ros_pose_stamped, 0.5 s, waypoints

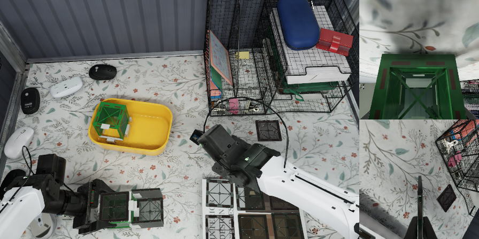R 312 -132 106, 56 -11 -82, 66 -54 52, 6. L 184 190 61, 0 -71 -70, 100 0 -1, 77. Camera -5 11 864, 49 -1 -87, -5 -100 -1
right_pose: {position: {x: 0.3119, y: -0.1316, z: 0.1061}, orientation: {x: 0.845, y: 0.442, z: 0.234, w: 0.187}}
right_gripper: {position: 0.0058}
left_pose: {position: {x: 0.1840, y: 0.1897, z: 0.0610}, orientation: {x: 0.651, y: 0.654, z: -0.275, w: 0.270}}
left_gripper: {position: 0.0770}

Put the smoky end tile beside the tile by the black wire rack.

right_pose: {position: {x: 0.3806, y: -0.1711, z: 0.0874}, orientation: {x: 0.699, y: 0.594, z: 0.324, w: 0.233}}
right_gripper: {position: 0.0000}
left_pose: {position: {x: 0.1834, y: 0.1946, z: 0.0544}, orientation: {x: 0.655, y: 0.661, z: -0.263, w: 0.254}}
left_gripper: {position: 0.0354}
